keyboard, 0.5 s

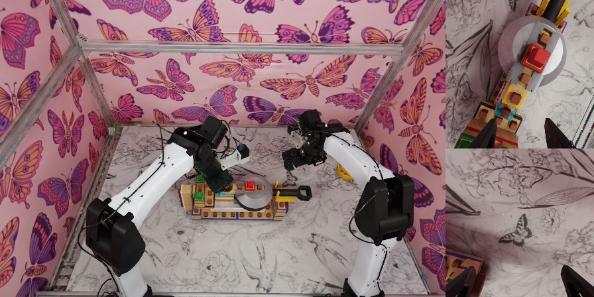R 284 745 557, -4 95 30, 95 -6 32, 93. L 16 668 422, 41 91 12, 43 -7 -90, 53. Camera 879, 1 77 64, 100 -1 0

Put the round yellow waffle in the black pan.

R> d87 f32 w16 i9 e32 l3 L> d24 f11 w12 i5 e16 l8
